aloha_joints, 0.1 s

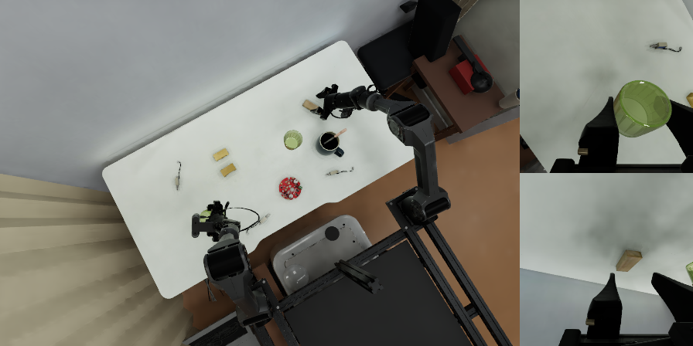R joints -7 146 -84 74 25 66, 508 -265 53, 44 37 -82, -64 77 0, 62. L joints -10 120 -36 -64 -25 -6, 325 321 79, 41 28 -87, 82 -52 22, 64. Camera 225 162 1258, 13 -7 -99, -50 -87 0
[-0.167, 2.087, -0.627, -1.110, -0.444, -0.113, 0.65, -0.118, 2.547, -1.462, 1.294, 0.441, 1.157, 0.62]

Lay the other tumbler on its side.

[-0.004, 2.026, -0.627, -0.955, -0.168, -0.163, 0.23, -0.118, 2.547, -1.462, 1.294, 0.441, 1.157, 0.62]
